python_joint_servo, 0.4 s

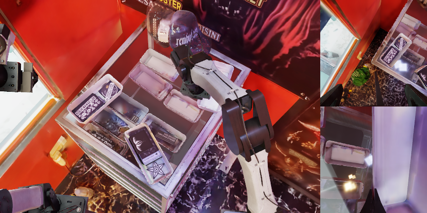R joints 30 134 107 -61 19 44, 421 -132 28, 18 -28 -94, -26 -94 22, 2. L joints 14 78 99 -83 6 11, 281 360 318, 47 0 -88, 2 -100 1, 92. Camera -45 -27 938, 41 4 -91, 9 -100 0
right.servo_j([0.519, 2.345, 1.867, -1.073, 0.333, 0.762])
right.gripper.move(0.002)
left.servo_j([0.236, 1.363, 1.724, -1.453, 0.110, 0.190])
left.gripper.move(0.092)

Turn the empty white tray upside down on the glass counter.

right.servo_j([0.528, 2.167, 1.820, -1.055, 0.290, 0.769])
right.gripper.move(0.000)
